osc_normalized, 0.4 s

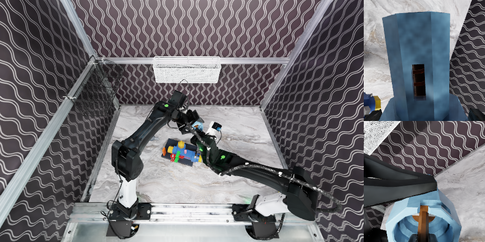R 332 -29 254, 95 18 -27, -5 -75 -66, 9. L 362 -22 252, 10 -70 -71, 29 -66 69, 79. Camera -104 45 890, 62 1 -79, 1 -100 0

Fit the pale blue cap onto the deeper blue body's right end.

[-0.001, 0.000, -0.002, -0.006, 0.003, 0.002, 1.00, -0.001, 0.002, 0.000, 0.000, 0.000, 0.000, -0.70]
